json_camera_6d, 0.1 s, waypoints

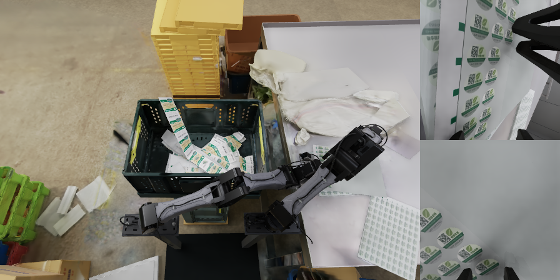R 559 104 1056, 2 47 88, 66 66 -37, 28. L 485 168 1015, 84 15 52, 52 -46 -71, 45. Camera 1008, -1 -48 -88
{"right": {"position": [0.559, 0.104, 1.056], "rotation": [0.753, -0.587, 0.297, 0.657, 0.658, -0.366], "gripper": 0.028}, "left": {"position": [0.485, 0.168, 1.015], "rotation": [-0.139, -0.873, 0.467, 0.525, -0.465, -0.713], "gripper": 0.045}}

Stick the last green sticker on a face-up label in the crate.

{"right": {"position": [0.555, 0.111, 1.063], "rotation": [0.748, -0.582, 0.320, 0.664, 0.655, -0.361], "gripper": 0.028}, "left": {"position": [0.481, 0.177, 1.024], "rotation": [-0.133, -0.867, 0.480, 0.550, -0.468, -0.692], "gripper": 0.045}}
